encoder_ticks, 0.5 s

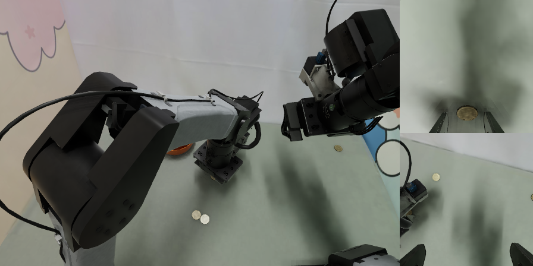R joints 12 71 69 -67 3 6, 264 -185 195, 36 3 -93, 8 -100 0, 88. L joints -44 113 73 -52 0 0, 251 -9 15, 0 1 -100, -69 -72 -1, 39. Camera 3 49 561, 57 -4 -82, -4 -100 1
2182,2854,2830,1289,2077,2118,88,1552,3330,2884,1462,2043,2049,39

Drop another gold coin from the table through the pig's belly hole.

2182,2854,2830,1289,2077,2118,88,1550,3335,2879,1464,2045,2046,12
